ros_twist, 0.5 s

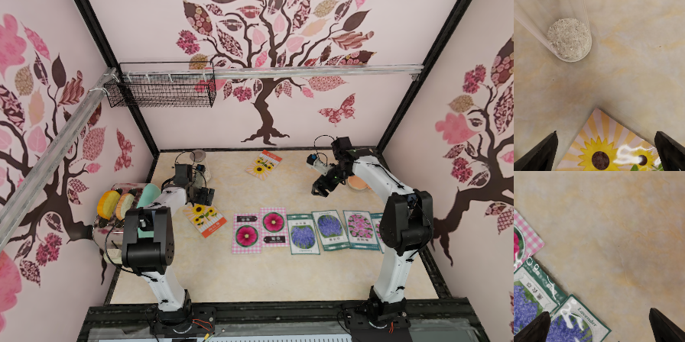R 436 -190 121, 25 32 -92, 76 -65 -2, 93. L 441 295 65, 54 -11 -84, -25 -97 -3, 94. Camera -119 67 888, 64 -1 -77, -2 -100 -1

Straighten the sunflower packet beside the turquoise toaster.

right_twist: {linear: {x: 0.000, y: 0.000, z: 0.000}, angular: {x: 0.00, y: 0.00, z: 0.00}}
right_gripper: {position: 0.094}
left_twist: {linear: {x: 0.000, y: 0.000, z: 0.000}, angular: {x: 0.01, y: 0.00, z: 0.01}}
left_gripper: {position: 0.094}
